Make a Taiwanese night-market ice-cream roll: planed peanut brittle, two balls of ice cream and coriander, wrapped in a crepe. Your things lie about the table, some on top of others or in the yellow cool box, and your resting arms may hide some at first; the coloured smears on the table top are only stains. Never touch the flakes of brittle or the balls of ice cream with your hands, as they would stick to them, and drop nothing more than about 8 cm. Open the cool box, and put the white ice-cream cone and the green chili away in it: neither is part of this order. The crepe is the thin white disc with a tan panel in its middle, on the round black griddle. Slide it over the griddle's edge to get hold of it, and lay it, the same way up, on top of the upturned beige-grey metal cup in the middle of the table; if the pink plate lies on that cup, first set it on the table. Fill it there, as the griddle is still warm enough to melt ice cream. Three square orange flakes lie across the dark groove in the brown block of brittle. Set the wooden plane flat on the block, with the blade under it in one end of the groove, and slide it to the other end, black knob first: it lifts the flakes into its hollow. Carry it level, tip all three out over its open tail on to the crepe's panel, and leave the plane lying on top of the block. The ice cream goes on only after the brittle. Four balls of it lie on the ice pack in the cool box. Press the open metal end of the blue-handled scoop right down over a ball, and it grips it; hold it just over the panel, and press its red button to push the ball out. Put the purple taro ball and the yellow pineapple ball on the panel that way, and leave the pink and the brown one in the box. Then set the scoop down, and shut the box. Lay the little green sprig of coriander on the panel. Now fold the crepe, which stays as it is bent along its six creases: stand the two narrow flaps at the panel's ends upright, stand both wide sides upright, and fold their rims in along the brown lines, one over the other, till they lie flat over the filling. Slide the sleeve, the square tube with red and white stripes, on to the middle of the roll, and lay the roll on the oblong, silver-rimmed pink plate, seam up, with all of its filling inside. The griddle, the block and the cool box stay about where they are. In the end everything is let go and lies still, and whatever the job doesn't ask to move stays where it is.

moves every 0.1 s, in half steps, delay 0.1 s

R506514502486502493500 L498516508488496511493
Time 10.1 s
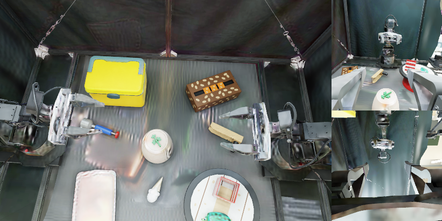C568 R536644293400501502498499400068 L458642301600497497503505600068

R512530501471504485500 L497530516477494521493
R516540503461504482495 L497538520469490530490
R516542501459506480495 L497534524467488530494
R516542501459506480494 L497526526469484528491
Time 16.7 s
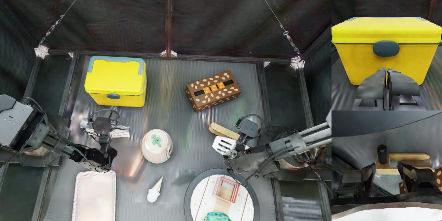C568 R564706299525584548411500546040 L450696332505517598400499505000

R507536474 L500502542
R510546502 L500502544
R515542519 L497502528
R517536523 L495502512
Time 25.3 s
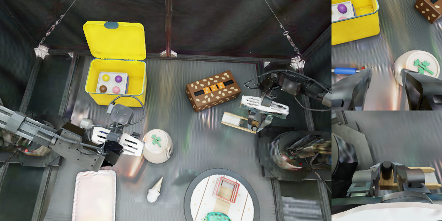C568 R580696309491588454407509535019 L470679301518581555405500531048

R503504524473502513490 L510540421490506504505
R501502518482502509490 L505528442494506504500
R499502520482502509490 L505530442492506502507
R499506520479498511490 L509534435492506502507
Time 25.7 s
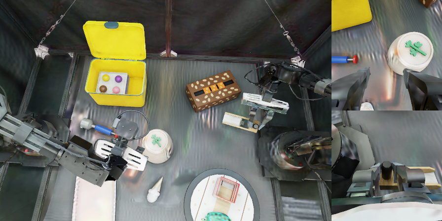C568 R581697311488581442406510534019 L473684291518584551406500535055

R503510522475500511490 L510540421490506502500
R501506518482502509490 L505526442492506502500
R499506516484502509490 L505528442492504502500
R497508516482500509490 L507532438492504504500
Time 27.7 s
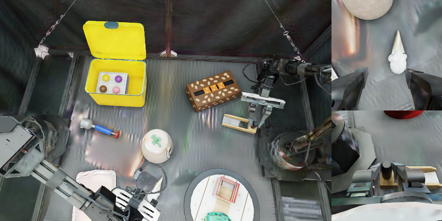C568 R584703315482563424405509530019 L481705253518592535411500546060

R496500506 L493502482
R496500504 L491498486
R496500504 L492496490
R496500504 L492496492
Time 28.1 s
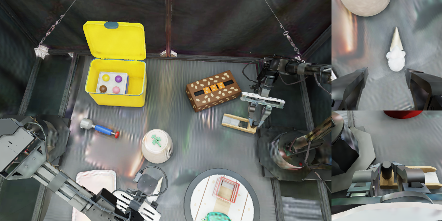C568 R584703315482563425405509530019 L482706252518592534411500546060

R496500504 L492496492
R496500504 L492496492
R496500504 L492496492
R496500504 L494496492
R496500504 L494496494
R496500504 L496496498
hold
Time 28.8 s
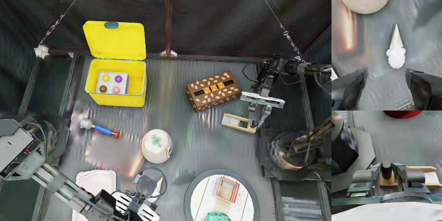C568 R584703316482563425405509531019 L481706250517593534412500547060

hold
L498496502
hold
hold
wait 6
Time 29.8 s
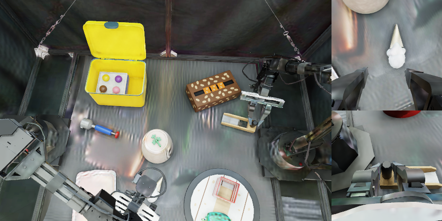C568 R583704316482564425405509531019 L481706250518593533412500547061

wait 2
R500500500498500502518 L526514501
R500500500498500502518 L550526502
R500500498498500500514 L551546510
L539562522
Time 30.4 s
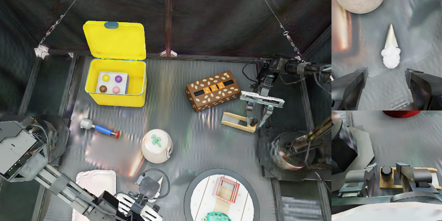C568 R583704316481563425405509531035 L484707250518593533412501547061

R505474512 L525560525
R509448526 L517552519
R501438522502492500500 L509536516
R492438510504484500500 L505526512
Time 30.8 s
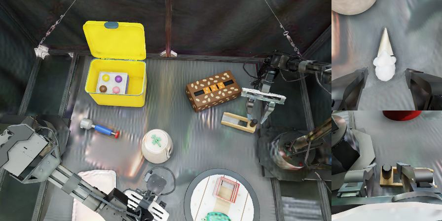C568 R583699318482563424405509530036 L488714252519593532412502547061

R475454485506472502500 L502520510502498504463
R462466466508462502500 L502518510502498504463
R454476456508456502500 L502518510502498502476
R452476454508456502500 L502516510502498502492
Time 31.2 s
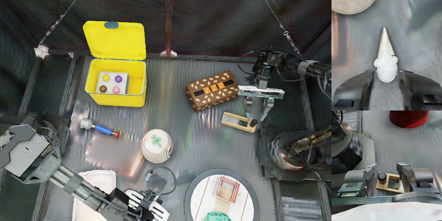C568 R579691316494566425401508514036 L488715252518593533412501547033

R454476454508456502500 L502516510502498502492
R454476454508458504500 L502516510502498502492
R452478454508458506495 L502516510
R452478456508458506495 L502516510
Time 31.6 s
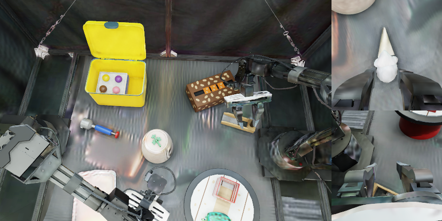C568 R571688308513569429401507488035 L488715252519593533412501547033

R452476456508456506500 L502516510
R452476456508456506500 L503516512
R454478456506456506500 L502514510
R454480456506458504500 L500514510
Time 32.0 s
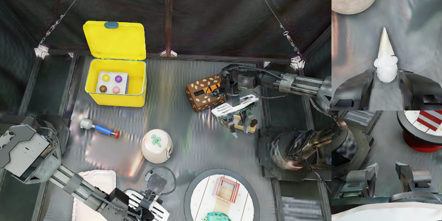C568 R562684300528573438407504463032 L488715252519593533411501547033

R454480456506458506500 L500514510
R452478456506458506500 L500514510
R452478456506456506495 L500514510
R452478456506456506495 L500514510
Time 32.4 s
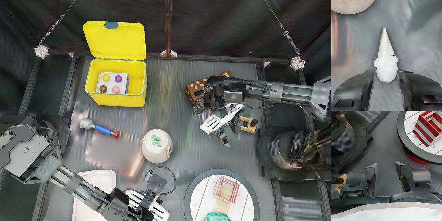C568 R554681292540576450420503441031 L488715252519593533412501547033

R452480456504456508500 L500514510
R452480456504456508500 L502514508
R469486473502472506500 L502514510
R471486475502474506500 L502514510
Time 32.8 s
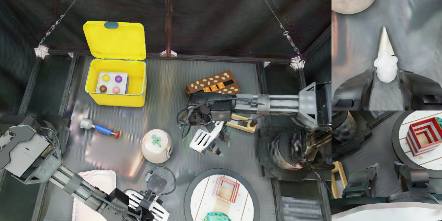C568 R546678285548579463437502423027 L488715252519593533412501547033

R471486479500474506500 L503512512
R469486473500472506500 L503512512
R481488481500480504500 L503512512
R483490485500484504500 L503512512
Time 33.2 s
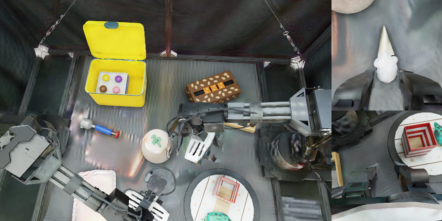C568 R541676281551581470448501415027 L488715252519593533412501547033

R483490489500486504500 L503512512
R483490487502486504500 L503512512
R487490485502486504500 L503512512
R487490487500486504500 L503512512
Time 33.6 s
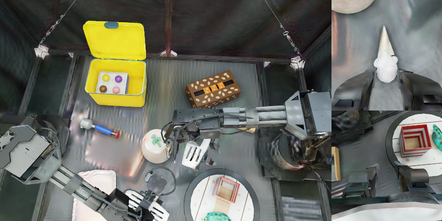C568 R538675279552582474454501411027 L488715252519593533412501547033

R487490489500486504500 L503512512
R485492489500488504500 L503512512
R490492490500490504500 L503512512
R496494494500494504500 L503512512
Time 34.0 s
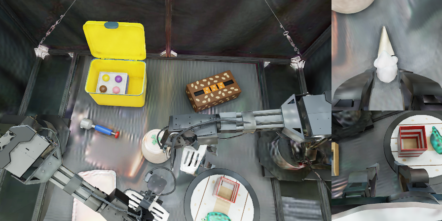C568 R536674277553582478459501409027 L488715252519593533412501547033

R498494498 L503512512
R498494500 L503512512
R498494500 L503512512
R500494498 L503512512
R498494500 L503512512
R498494500 L503512512
R500494498 L503512512
R500496498 L503512512
R498494500 L503512512
R500494500 L503510512
R500496500 L503510512
R498494500 L503512512
R513494483 L503482512
R529496469 L503452512500496504490
R540494454 L504424510500494502490
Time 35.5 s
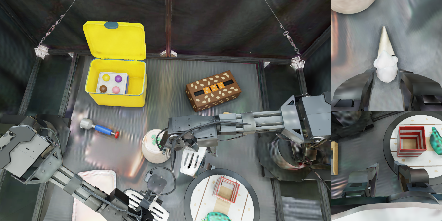C568 R537674276553582479461501408027 L488715253517593534411500546033

R532490464 L508426498
R532494466 L508416490496496496490
R536498466 L506406490494496496490
R542498458 L506392490494494496490
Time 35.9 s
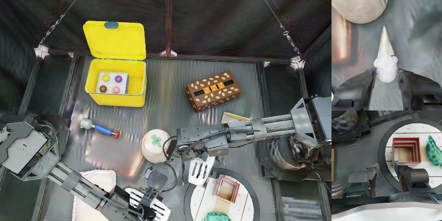C568 R542674269553582479462501408027 L487706254514593535410497543033

R533496468 L508412490494496494490
R529508479 L506414498494496496490
R527520485 L504406504494496496490
R527528485 L502392510494494496490
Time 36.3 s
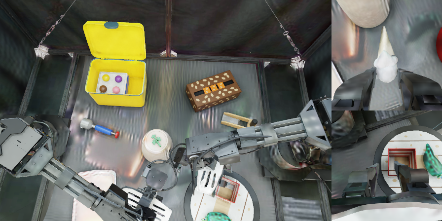C568 R547676265553583479462501408027 L487695254512593535408497540033

R521518487 L502416506494496494490
R518514491 L497426522494496494490
R516512493 L492430540494496496490
R516514493 L489426559494494496490
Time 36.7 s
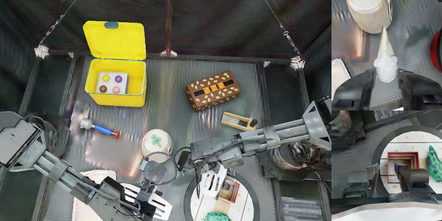C568 R550680263552583479462501408027 L487684257511593534407498537033

R512508493 L490446545496494498490
R508502496 L488462549496496498490
R506498498 L481474559496496498490
R506496498 L478472573494496498490
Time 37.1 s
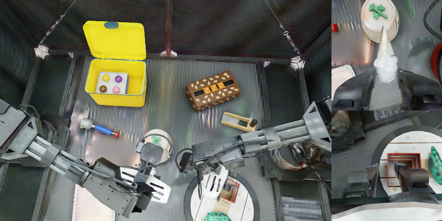C568 R551682262552583479462501408027 L485677267510594533406498533033

R506494498 L487476557496496498490
R506494498498498502472 L487482555496496498490
R506496498498498500472 L483488561496496498490
R504496498498498500485 L479488573496494496490
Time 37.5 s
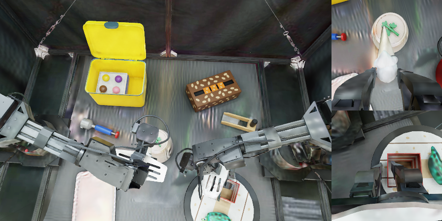C568 R551682262552583479462501408008 L483675278508594532405498530033

R504496498 L487488557496496496490
R504496500 L487488555498496498490
R504496500 L483490559496496498490
R504496500 L481490571496496498490
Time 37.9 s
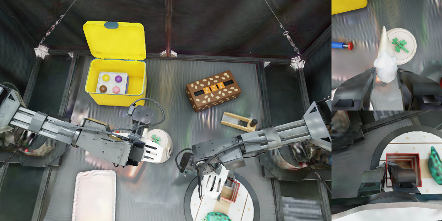C568 R551682262552583479462501408001 L480675289507595531403499526033

R504496500 L487490557
R504496500 L487490557498496498490
R504498500 L485492559498496498490
L481492573496494498490
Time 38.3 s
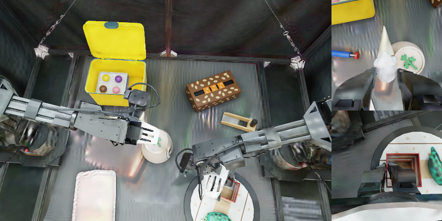C568 R551682262552583479462500407001 L477675301506595531403499523033

L487492557496494498490
L487494555
L487494559498498498490
L483494571498494498490
